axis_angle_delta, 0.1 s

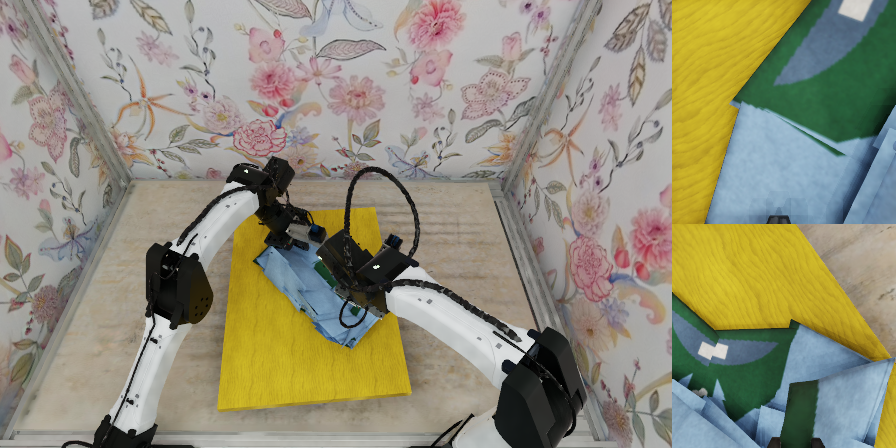R 288 -126 162, 50 -7 -86, -46 -87 -20, 12. L 445 12 98, -3 -48 -87, -88 43 -20, 0. Camera -133 -64 877, 64 0 -77, 0 -100 0

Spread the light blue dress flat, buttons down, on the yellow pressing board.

right position: 0.0 0.0 0.0; gripper: 0.8
left position: -0.3 0.5 -0.3; rotation: 0.19 0.08 0.98 0.8
